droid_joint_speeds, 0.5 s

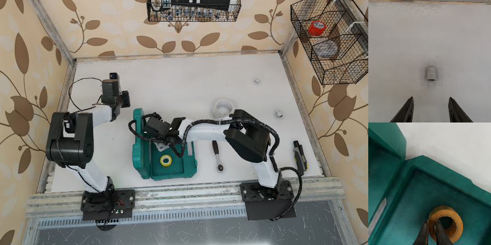R joints 64 118 81 -32 15 31, 236 90 34, 37 20 -90, 50 -86 2, 9. L joints -6 99 49 8 -6 -6, 443 279 80, 75 3 -66, 4 -100 0, 44. Camera -175 31 917, 49 -3 -87, -6 -100 0

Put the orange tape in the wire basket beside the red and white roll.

[-0.06, -0.27, -0.04, -0.15, 0.05, 0.09, 0.95, 0.00, 0.00, 0.00, 0.00, 0.00, 0.00, 0.53]
